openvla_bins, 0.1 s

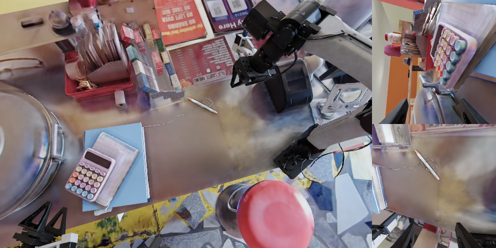R 171 -128 630, -31 38 87, 90 -18 40, 55. L -382 249 590, 25 -81 52, 13 56 82, 68. Camera 910, -1 -30 -95

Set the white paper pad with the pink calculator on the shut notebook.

done
